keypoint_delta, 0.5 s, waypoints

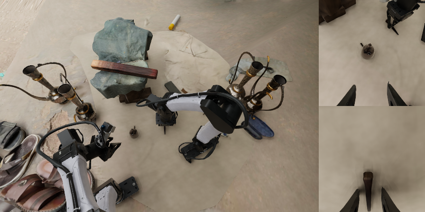R 32 810 322, 0 100 0, 100 0 3, 31. L -199 688 190, 50 71 50, 80 -16 -58, 44. Camera 823, 0 88 48, 100 0 0

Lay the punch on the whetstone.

R501502498503500499494500500 L467457484497507496499488515
